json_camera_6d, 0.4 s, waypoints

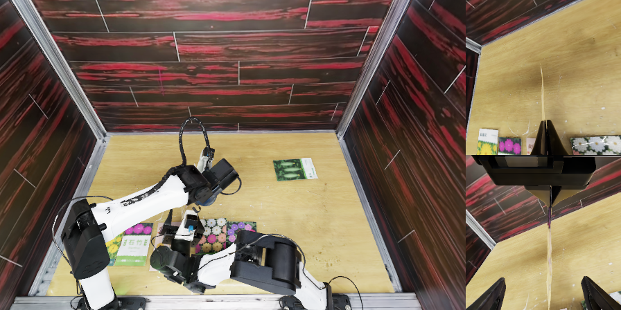R -157 191 798, -5 -73 68, 91 24 33, 80. L -122 80 817, -29 -12 95, 91 27 31, 4. Camera 883, -1 -63 -77
{"right": {"position": [-0.157, 0.191, 0.798], "rotation": [0.407, -0.641, -0.651, 0.912, 0.243, 0.330], "gripper": 0.080}, "left": {"position": [-0.122, 0.080, 0.817], "rotation": [0.293, -0.956, -0.032, 0.912, 0.269, 0.309], "gripper": 0.004}}

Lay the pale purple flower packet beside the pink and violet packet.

{"right": {"position": [-0.159, 0.160, 0.839], "rotation": [0.392, -0.635, -0.665, 0.919, 0.239, 0.314], "gripper": 0.080}, "left": {"position": [-0.125, 0.080, 0.821], "rotation": [0.299, -0.954, -0.023, 0.905, 0.276, 0.323], "gripper": 0.000}}
